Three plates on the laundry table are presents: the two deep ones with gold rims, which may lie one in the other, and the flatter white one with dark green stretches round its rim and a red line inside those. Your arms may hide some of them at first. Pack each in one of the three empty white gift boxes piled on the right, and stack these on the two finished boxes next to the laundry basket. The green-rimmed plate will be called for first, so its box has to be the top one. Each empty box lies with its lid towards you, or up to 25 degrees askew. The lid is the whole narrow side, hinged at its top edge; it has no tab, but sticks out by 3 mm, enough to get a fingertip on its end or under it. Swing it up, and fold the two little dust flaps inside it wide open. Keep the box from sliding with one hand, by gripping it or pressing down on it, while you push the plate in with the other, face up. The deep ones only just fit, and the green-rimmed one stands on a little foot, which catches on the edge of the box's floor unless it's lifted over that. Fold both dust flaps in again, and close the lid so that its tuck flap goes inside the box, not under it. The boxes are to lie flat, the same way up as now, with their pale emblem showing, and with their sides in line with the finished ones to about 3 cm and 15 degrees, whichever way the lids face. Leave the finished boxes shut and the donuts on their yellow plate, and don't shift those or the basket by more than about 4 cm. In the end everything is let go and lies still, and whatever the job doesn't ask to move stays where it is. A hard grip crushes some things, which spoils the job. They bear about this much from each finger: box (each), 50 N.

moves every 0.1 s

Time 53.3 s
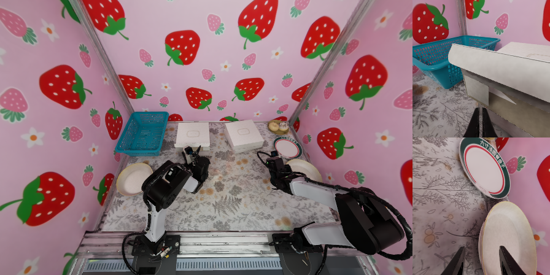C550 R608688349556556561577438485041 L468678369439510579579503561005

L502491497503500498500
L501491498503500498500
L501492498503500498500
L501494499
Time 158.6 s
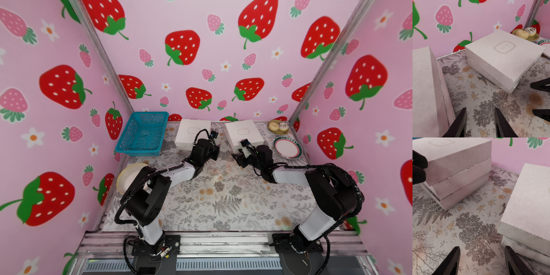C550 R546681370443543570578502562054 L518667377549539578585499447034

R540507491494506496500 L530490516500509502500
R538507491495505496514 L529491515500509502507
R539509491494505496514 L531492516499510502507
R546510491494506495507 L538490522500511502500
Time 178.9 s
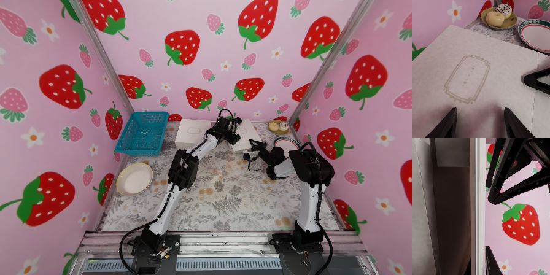C550 R569682393450503586497400502009 L550679402567557547560496420057

R501499502 L500426504511501490500
R502499502 L501426504512501489500
R501499501 L501426504512501489500
L502428505512501489500
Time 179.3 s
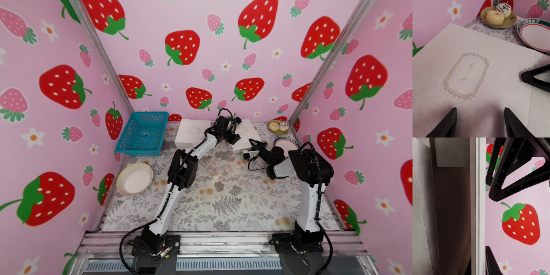C550 R569682394450502587499400502009 L549677401567558546559495420057

R501499500 L496417504513500490500
L498423505513500491500
R501499498 L492422504512500493500
L495441504510500494500
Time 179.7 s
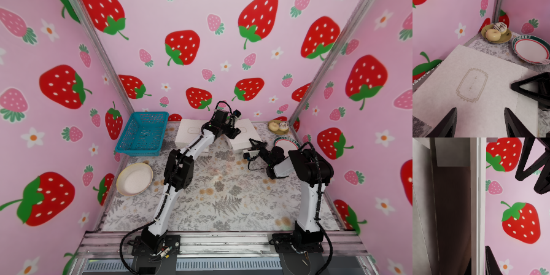C550 R569681394450502587500400503009 L547663401570552549559496420057

R500498498 L487448502507499496500
R500498498 L480448502507497497500
R500497497 L474441502508496497500
R501497497 L479440503509497496500
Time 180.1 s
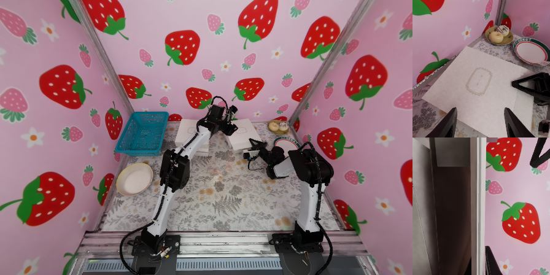C550 R569681394450502587500400503009 L540656402568553550562495422057

R500490498504500499500 L474443502510496497493
R500484500506500499500 L470451501508495498493
R500477501508500500500 L464457500507494499500
R500478501508500500500 L471466500507495499500
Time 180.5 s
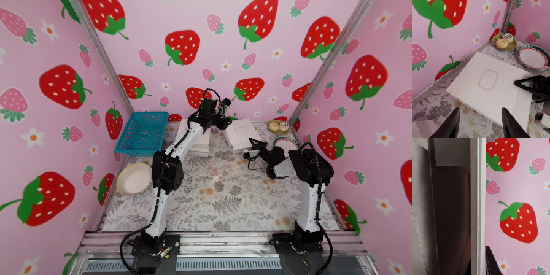C550 R569680394450501587500400501008 L532646401566551554565496424050

R501476502508500500500 L469473500506495500500
R501474504508501500500 L467478500505494500500
R501473505508501500500 L461480500505494501500
R501475504507501500500 L469479501506495501500
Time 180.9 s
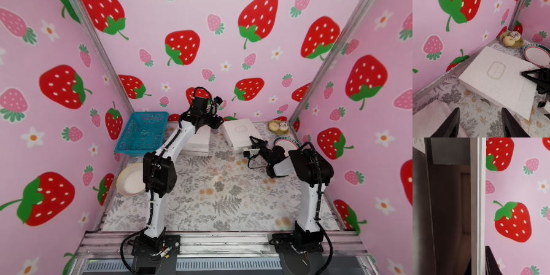C550 R569677395451496587501400496008 L519643401562553558571495430050

R502465502506504500500 L467477502507495501494
R503455500505506500500 L467478500506495501494
R504444500505509499500 L460482498505494502500
R502455499504507499500 L468482500506495502500
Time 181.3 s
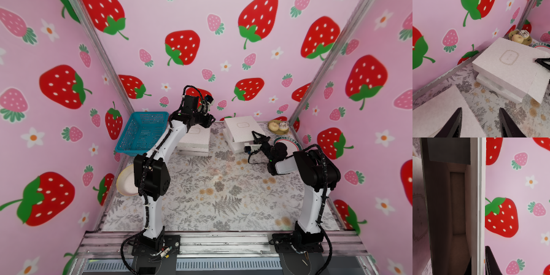C550 R570664397456490589502401490008 L507640400557555561575495435044

R495464497502507499500 L467482501506496502500
R489471496500507498500 L467482500506496502500
R484465495501508498500 L462484498505495503500
R489465495503507497500 L469485499505496502500
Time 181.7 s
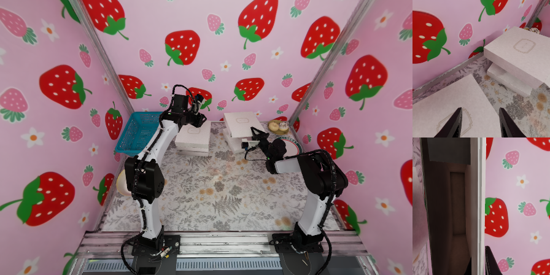C550 R565656395461489591502401488008 L495639400552557564580495440044

R486468496504509498500 L468483500506496502494
R481474497503511498500 L468483499506496502494
R474474496503513498500 L461485499505496503500
R479474495504510498500 L469485500505497502500
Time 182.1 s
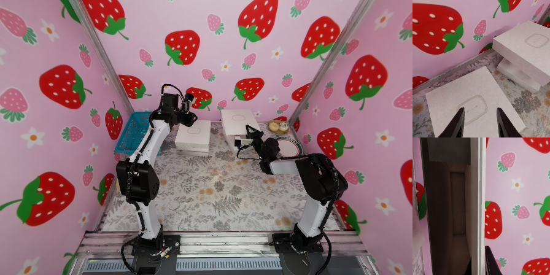C550 R556652394467488594500401487008 L483638399546558567584496445039

R480473495505511499500 L484485501506499502500
R479476495505512499500 L500487500506502501500
R471477494505512499500 L505487500507503501500
R476483494504508498500 L506486501507502501500
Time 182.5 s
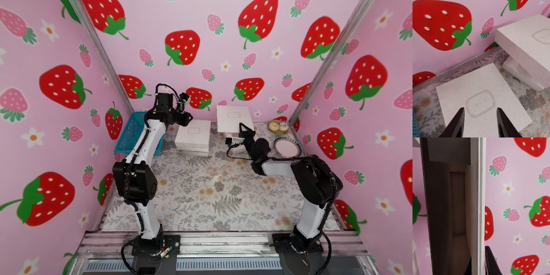C550 R546645392474483595500402482008 L479638399545559567585496447039

R476492496502507497500 L505486501507502501500
R475502498500507496500 L505486502507502501500
R466503498500507496500 L504488503506501501500
R469502496500504496500 L502493504504500500500
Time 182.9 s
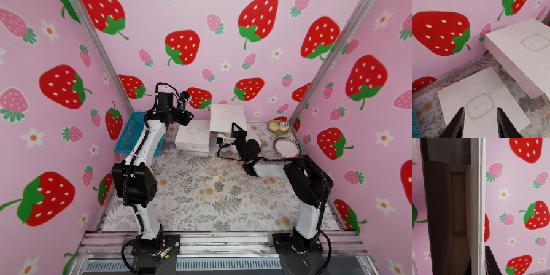C550 R536644391478481596499402480008 L480634399546556569584500445039

R469502495499503496500 L500498503
R469503497499503496500 L499500502
R464504498499503496500 L499502501
R471506497499502496500
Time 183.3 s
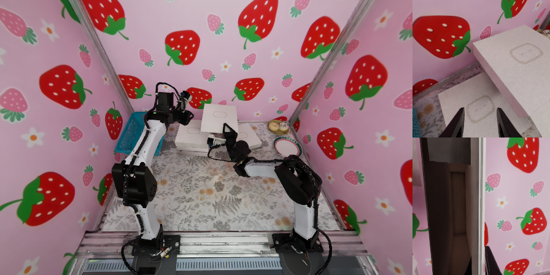C550 R524644389479480596499402480008 L480634399546555570584500445039

R469507495498502495500
R468506496499502496500
R461504497499502496500
R470505497499501496500
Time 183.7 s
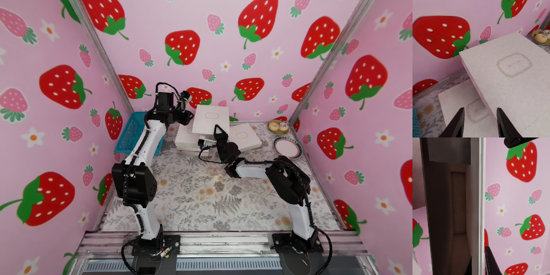C550 R513645388479480596500402480008 L480634400546555570584500445039

R468507495498500495500
R467506496498501495500
R462505497499501495500
R469507496499501495500
